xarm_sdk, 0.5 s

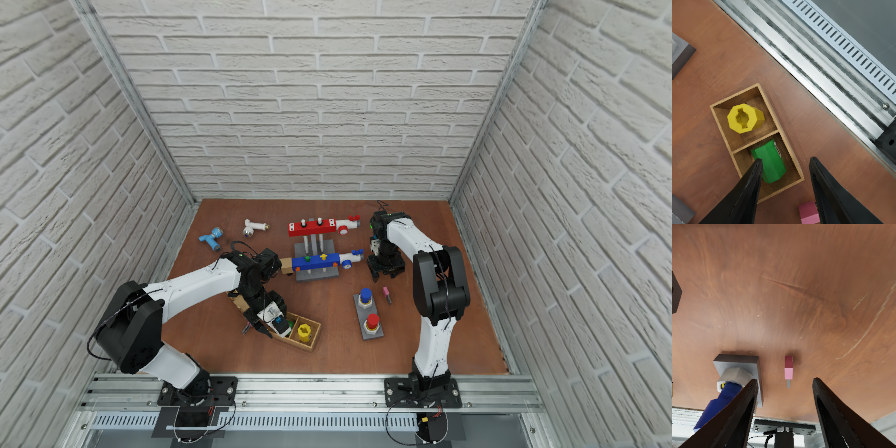R 320 -226 68, -12 -2 -99, 24 -97 -1, 55. L 146 100 87, -35 -36 -87, -71 71 0, 46. Camera -140 -73 889, 64 1 -77, 1 -100 0
right.set_servo_cartesian([320.1, -226.5, 67.6, -179.3, 7.2, 14.1])
right.set_gripper_position(529)
left.set_servo_cartesian([145.8, 100.3, 87.5, -179.8, -29.9, -135.0])
left.set_gripper_position(444)

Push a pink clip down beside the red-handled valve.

right.set_servo_cartesian([304.9, -235.4, 60.1, -179.9, 9.7, 15.5])
right.set_gripper_position(527)
left.set_servo_cartesian([145.8, 100.3, 87.2, -179.8, -29.9, -135.0])
left.set_gripper_position(456)
